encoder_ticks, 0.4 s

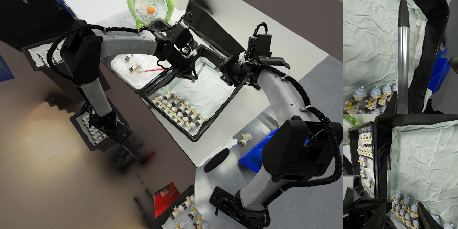R joints 29 112 97 -39 -25 46, 406 -5 180, 26 63 -73, -5 -75 -66, 43. L joints -22 97 70 -31 27 -44, 355 84 142, 27 -60 -75, 14 -75 65, 15. Camera -84 -76 715, 37 23 -90, 53 -85 0
2374,3317,3147,1606,1762,2570,43,1795,3148,2844,1692,2358,1547,15

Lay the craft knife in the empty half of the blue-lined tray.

2384,3338,3170,1639,1746,2580,42,1787,3157,2881,1714,2395,1582,10
